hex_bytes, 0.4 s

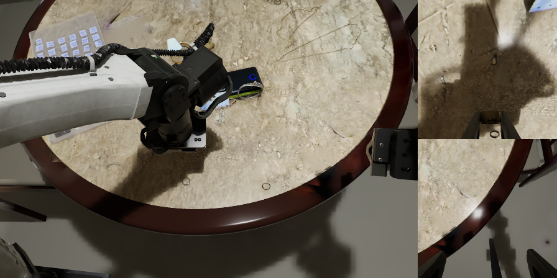R 275 446 192, 6 88 48, 99 -1 -11, 89. L -92 525 257, -5 99 16, 100 5 0, 22. Camera 568, -6 89 45, 100 7 0

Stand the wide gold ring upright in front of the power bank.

8008008008008008000B3898A137DE871B7E760CE4
